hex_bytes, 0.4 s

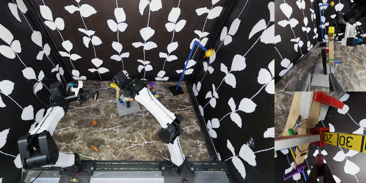R -4 584 522, 19 62 76, -70 -45 55, 11. L -265 590 485, 91 7 40, 40 10 -91, 32. Camera 892, 1 77 64, 100 -1 0

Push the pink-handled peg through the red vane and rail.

8787E482E82280D7F3FFF800800800800800800A73
